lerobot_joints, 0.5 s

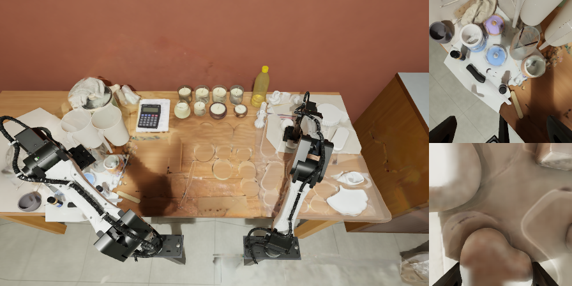R joints -18 131 104 -53 0 -2, 457 -372 20, 17 -6 -98, -28 -96 1, 68. L joints 51 77 92 -77 1 2, 187 450 281, 30 35 -88, 76 -66 0, 93. Camera -110 -14 948, 51 2 -86, 2 -100 -1
{"right_j1.pos": -18.2, "right_j2.pos": 131.1, "right_j3.pos": 104.1, "right_j4.pos": -52.8, "right_j5.pos": 0.1, "right_j6.pos": -1.9, "right_grip.pos": 73, "left_j1.pos": 51.2, "left_j2.pos": 77.3, "left_j3.pos": 92.2, "left_j4.pos": -77.2, "left_j5.pos": 0.8, "left_j6.pos": 2.0, "left_grip.pos": 99}

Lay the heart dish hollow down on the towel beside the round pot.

{"right_j1.pos": -18.4, "right_j2.pos": 131.1, "right_j3.pos": 103.9, "right_j4.pos": -52.4, "right_j5.pos": -0.3, "right_j6.pos": -2.1, "right_grip.pos": 95, "left_j1.pos": 51.2, "left_j2.pos": 77.3, "left_j3.pos": 92.2, "left_j4.pos": -77.2, "left_j5.pos": 0.8, "left_j6.pos": 2.0, "left_grip.pos": 100}
